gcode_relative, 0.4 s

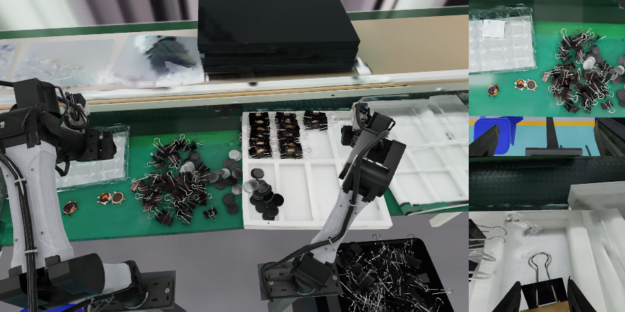R 494 -501 47, 81 -9 -58, -10 -99 0, 43. L 273 274 319, 46 -2 -89, 1 -100 3, 92. Camera -143 -45 877, 56 -3 -83, -7 -100 -2

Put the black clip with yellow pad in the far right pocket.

T1 G91 G1 X9.7 Y-2.8 Z-7.3 A0.1 B0.1 C-0.1 S37.0
